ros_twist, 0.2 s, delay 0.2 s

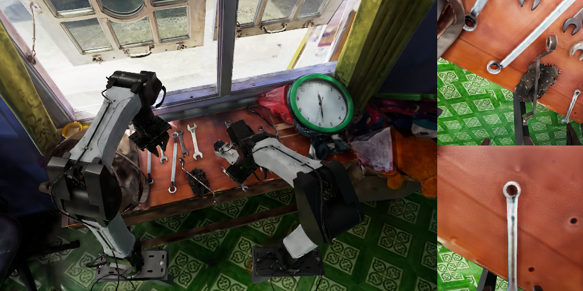R 264 -94 50, 11 14 -98, 71 -70 -2, 30. L 285 146 186, -12 -13 -98, 71 -70 0, 23. Camera -99 -10 848, 52 -2 -86, -3 -100 1

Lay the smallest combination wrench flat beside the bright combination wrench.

right_twist: {linear: {x: 0.001, y: 0.003, z: 0.007}, angular: {x: 0.01, y: 0.00, z: 0.00}}
right_gripper: {position: 0.030}
left_twist: {linear: {x: 0.000, y: 0.000, z: 0.000}, angular: {x: 0.00, y: 0.00, z: 0.00}}
left_gripper: {position: 0.024}
